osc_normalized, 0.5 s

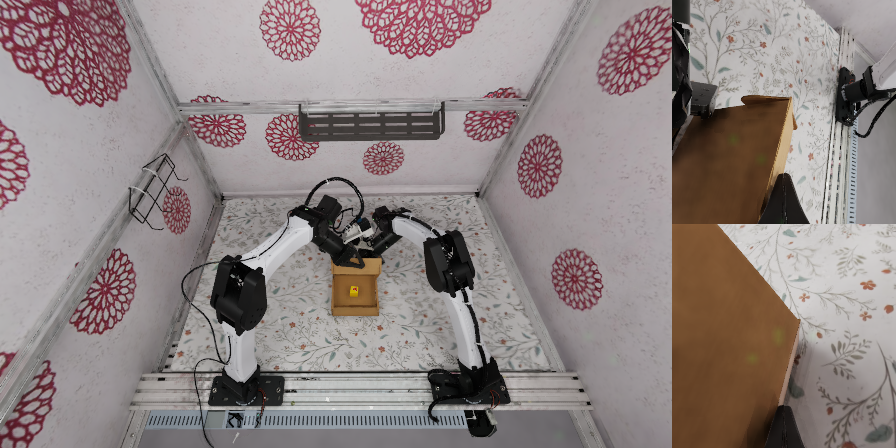R 374 -12 51, -31 72 -62, 95 24 -19, 0. L 293 -17 185, -23 -73 -64, -82 -21 53, 0. Camera -126 41 891, 63 1 -78, -1 -100 -2

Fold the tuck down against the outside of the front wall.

[-0.002, 0.001, 0.001, 0.003, -0.001, -0.005, 1.00, -0.002, 0.001, 0.002, -0.001, 0.006, 0.000, 1.00]
